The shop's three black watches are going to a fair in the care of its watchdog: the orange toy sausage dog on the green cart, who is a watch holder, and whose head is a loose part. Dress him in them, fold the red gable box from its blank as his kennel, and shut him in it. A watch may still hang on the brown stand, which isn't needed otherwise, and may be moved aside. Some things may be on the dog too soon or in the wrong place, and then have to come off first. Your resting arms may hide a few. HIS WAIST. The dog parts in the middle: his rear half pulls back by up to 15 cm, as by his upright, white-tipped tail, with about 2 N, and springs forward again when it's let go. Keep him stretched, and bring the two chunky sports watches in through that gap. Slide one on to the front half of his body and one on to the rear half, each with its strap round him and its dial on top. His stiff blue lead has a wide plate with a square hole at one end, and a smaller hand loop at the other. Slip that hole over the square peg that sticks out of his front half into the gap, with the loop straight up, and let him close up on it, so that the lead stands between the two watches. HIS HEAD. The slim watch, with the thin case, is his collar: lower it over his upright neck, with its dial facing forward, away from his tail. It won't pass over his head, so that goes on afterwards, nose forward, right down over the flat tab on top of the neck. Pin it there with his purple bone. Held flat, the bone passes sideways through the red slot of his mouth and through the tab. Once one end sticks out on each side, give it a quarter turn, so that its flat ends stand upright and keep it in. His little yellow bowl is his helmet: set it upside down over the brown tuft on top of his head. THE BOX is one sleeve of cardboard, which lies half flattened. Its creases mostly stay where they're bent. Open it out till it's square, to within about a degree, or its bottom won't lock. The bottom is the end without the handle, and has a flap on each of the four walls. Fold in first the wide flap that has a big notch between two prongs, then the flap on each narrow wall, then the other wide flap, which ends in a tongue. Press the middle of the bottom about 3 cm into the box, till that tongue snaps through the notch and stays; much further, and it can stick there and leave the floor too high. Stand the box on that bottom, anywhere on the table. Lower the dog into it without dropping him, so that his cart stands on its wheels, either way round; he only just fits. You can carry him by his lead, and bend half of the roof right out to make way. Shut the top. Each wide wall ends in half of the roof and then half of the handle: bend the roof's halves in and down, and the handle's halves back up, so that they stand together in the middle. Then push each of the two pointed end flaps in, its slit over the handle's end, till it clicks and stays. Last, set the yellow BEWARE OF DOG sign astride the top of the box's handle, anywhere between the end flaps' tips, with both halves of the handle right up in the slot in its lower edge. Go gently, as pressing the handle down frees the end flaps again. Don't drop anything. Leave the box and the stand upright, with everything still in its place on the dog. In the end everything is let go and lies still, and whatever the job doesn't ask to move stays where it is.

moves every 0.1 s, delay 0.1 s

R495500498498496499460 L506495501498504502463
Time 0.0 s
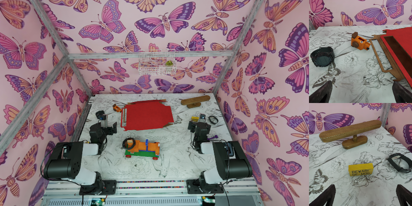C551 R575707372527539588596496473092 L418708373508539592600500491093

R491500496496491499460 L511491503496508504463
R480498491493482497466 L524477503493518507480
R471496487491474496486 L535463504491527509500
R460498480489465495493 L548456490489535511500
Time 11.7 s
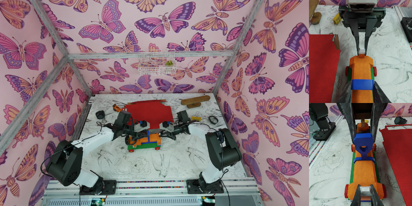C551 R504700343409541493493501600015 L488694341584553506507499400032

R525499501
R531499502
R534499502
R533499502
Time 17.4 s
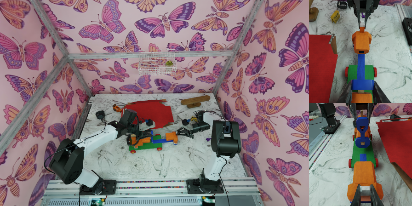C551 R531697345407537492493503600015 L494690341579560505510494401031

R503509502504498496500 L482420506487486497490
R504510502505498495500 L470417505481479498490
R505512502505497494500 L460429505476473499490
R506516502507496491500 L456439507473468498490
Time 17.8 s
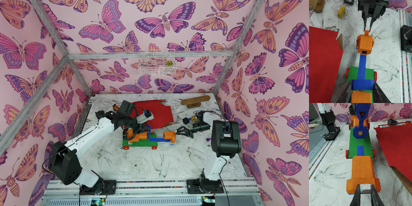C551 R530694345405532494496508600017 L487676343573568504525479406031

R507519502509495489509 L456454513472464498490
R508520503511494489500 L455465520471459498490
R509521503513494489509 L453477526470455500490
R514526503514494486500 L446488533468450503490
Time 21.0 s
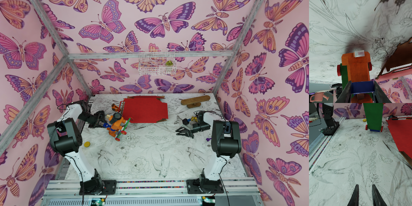C551 R531698345407537494494503600021 L412707365555583507520479596033

R502507500503498496500 L507576462479513507490
R502507500503498496500 L508575461478513507490
R502507500503498496500 L510573460478513506490
R503507500503498496500 L512568457477512504490
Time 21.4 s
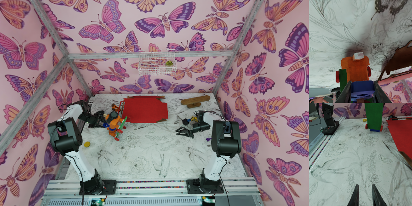C551 R531698345408537494494502600021 L410711368551586508522478595033

R503507499502498496500 L516562453475511502490
R502506499502498496500 L517543455477510501490
R502506499502498496500 L513531459481509502490
R502506499502498496500 L513532459481509501490
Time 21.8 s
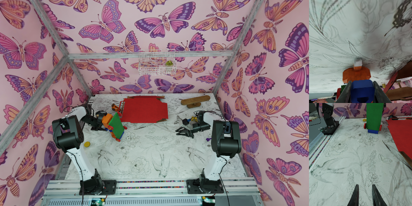C551 R531698345408538494494502600021 L411719366550586503524483595033

R502506499502498496500 L512532459481509501490
R502506499502498496500 L512532459481509501490
R502506499502498496500 L512531459481509501490
R502506499502498496500 L512531459481509501490
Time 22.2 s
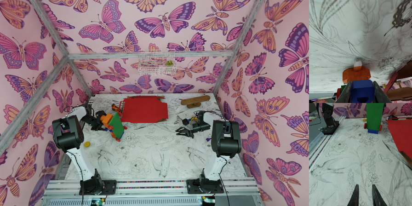C551 R531698345408538494494502600021 L411719366550586503524483595033

R502506499502498496500 L512532459481509501490
R502505500502498497500 L512532459481509501490
R502504500502499498500 L512532459481509501490
R501502501 L512531459481509501490
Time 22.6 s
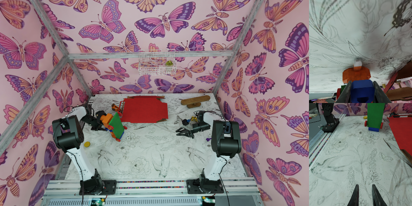C551 R532699345409540493493502600021 L411719366550586503524483595033

L512531459481509501490
L512531459481509501490
L512532459480509501490
L512531459481509501490
L509523470486507501490
L503507490495502500490
L500497500500500500490
L501498499
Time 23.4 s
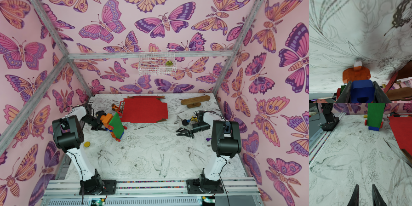C551 R532699345409541493493500600021 L411719366549587503525483595033

L500499498
L501499498
L501499498
L501499498
L501499498
L501499497
L502499498
L502499498
L501499498
L501499498
L501499498
L502499498
L501499498
L501499498
L501499498
L502499498
L502499498
L502499498
L501500498
L501500498
L501500498
L501500498
L501499498
L501500498
L502500498
L502500498499500499508
L502500498
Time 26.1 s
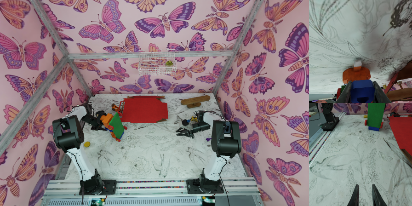C551 R532699345409541493493500600021 L411719366549587502525483595033

L501500498
L501500498
L501500498
L502499498498501499500
L501497498497502498500
L501497498495502497500
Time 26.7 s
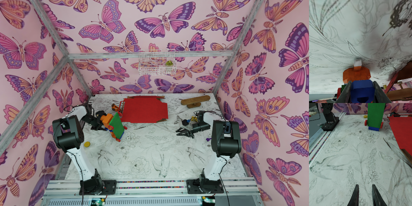C551 R532699345409541493493500600021 L411719366548588502526483595033

L502497498494502496500
L505500495492502494500
L506500494491501494500
L506500494491501493500
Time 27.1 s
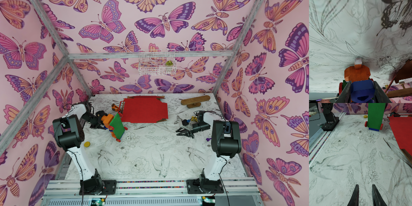C551 R532699345409541493493500600021 L410717367548588499530485594033

L506499494491501493500
L506499493491501493500
L507499492490501493500
L507500491490501493500
